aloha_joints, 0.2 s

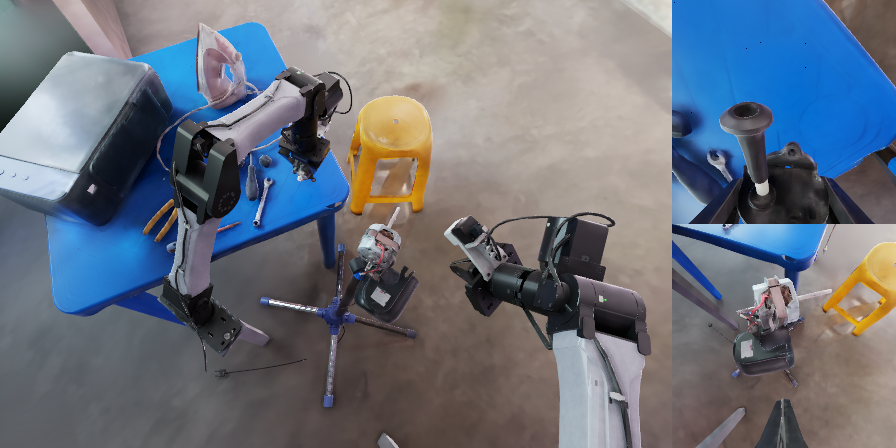R joints 21 102 102 -68 -31 -54, 345 -84 224, 10 60 -79, 99 -17 -1, 0. L joints 1 127 113 -79 -3 -10, 419 332 78, -5 6 -100, 19 -98 -7, 56. Camera 88 -12 803, 32 23 -92, 60 -80 0
[0.025, 2.211, 1.975, -1.375, -0.050, -0.172, 0.60, 0.358, 1.783, 1.781, -1.193, -0.544, -0.940, 0.00]

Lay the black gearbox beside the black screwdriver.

[0.046, 2.311, 2.022, -1.407, 0.025, -0.132, 0.16, 0.358, 1.783, 1.781, -1.193, -0.544, -0.940, 0.00]
